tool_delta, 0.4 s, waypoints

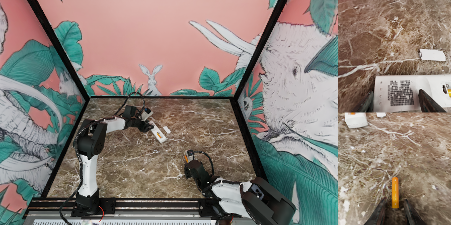R 112 867 341, -25 62 74, 95 0 32, 29. L -125 853 595, 67 65 35, 57 -16 -80, 64. Camera 880, 0 77 63, 100 0 0

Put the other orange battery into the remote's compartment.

R499500503500499499501 L500500500500500500499
